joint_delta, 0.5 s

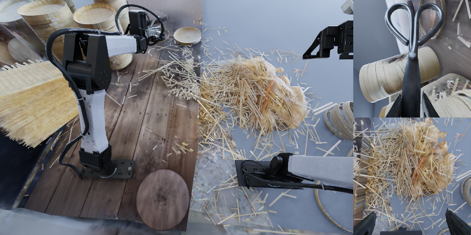R joints -14 76 99 -84 -5 -11, 274 -359 321, 50 -2 -86, -2 -100 1, 92. L joints -11 131 101 10 -25 93, 651 256 178, 92 26 -30, -34 11 -93, 25. Camera -68 20 573, 48 5 -88, 5 -100 -3

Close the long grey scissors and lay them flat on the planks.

L532672787495491512475
